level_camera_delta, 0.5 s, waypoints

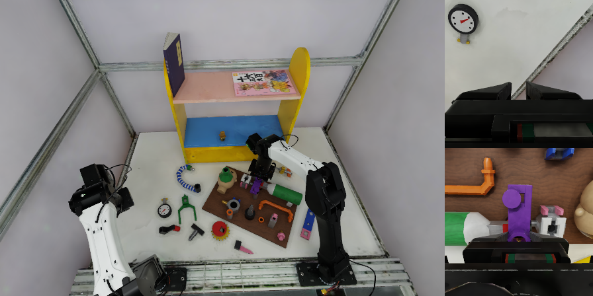R 153 796 489, -3 100 2, -91 -4 42, 30. L -363 661 304, -22 91 34, -86 -2 -51, 17. Camera 877, -1 76 65, 100 2 0

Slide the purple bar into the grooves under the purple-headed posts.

R526505486492501489488 L500500500500500500499
